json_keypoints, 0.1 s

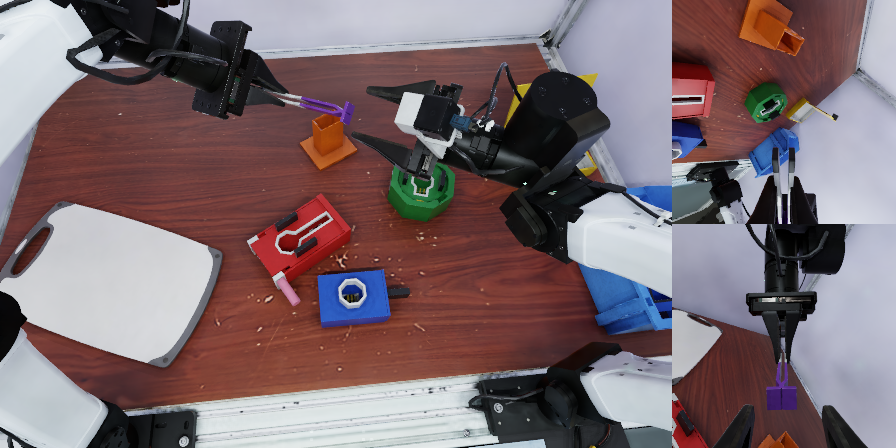R 316 -58 273, 44 90 2, 75 -38 54, 46. L 383 51 247, 19 -68 -71, 75 -37 55, 10. Camera 10 11 617, 44 -5 -90, -9 -100 0
{"right": {"points": [262.7, -166.2, 271.5, 290.6, -45.9, 255.5, 340.4, -71.0, 291.4]}, "left": {"points": [360.5, 132.1, 332.7, 394.0, 45.0, 255.8, 371.6, 56.2, 239.2]}}

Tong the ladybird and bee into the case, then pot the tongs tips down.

{"right": {"points": [262.2, -164.9, 275.7, 290.1, -44.3, 261.2, 340.1, -70.2, 297.7]}, "left": {"points": [358.2, 136.8, 333.4, 380.2, 38.8, 266.4, 360.6, 46.6, 253.3]}}
